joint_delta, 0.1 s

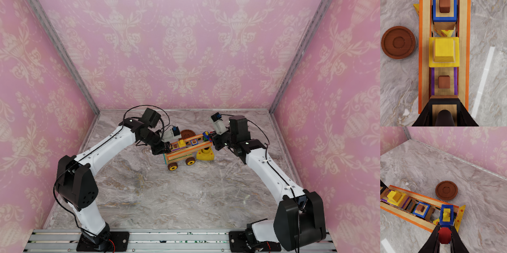R joints 15 79 62 -18 -20 -12, 384 -147 217, 65 52 -56, 61 -79 -3, 14. L joints -28 104 92 -55 20 40, 350 55 158, 16 -47 -87, -95 -31 0, 31. Camera -114 -57 872, 64 1 -77, 0 -100 -1

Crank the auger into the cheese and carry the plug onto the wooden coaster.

R498485525503507504486 L499509505488498506494
